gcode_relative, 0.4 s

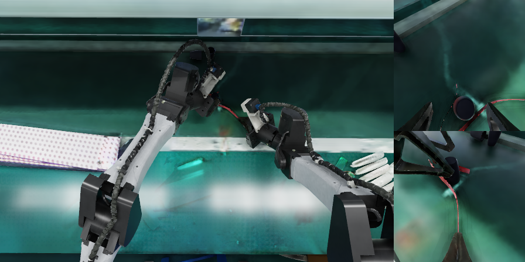R 537 -142 12, 63 57 -52, 67 -74 0, 1. L 614 -47 41, 52 -57 -64, -73 -68 1, 67. Camera 252 1 683, 35 0 -94, 1 -100 0

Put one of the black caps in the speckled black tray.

T1 G91 G1 X0.0 Y0.0 Z0.0 A0.0 B0.0 C0.0 S0.0
T2 G91 G1 X-0.4 Y0.1 Z0.5 A0.0 B0.0 C0.0 S66.7
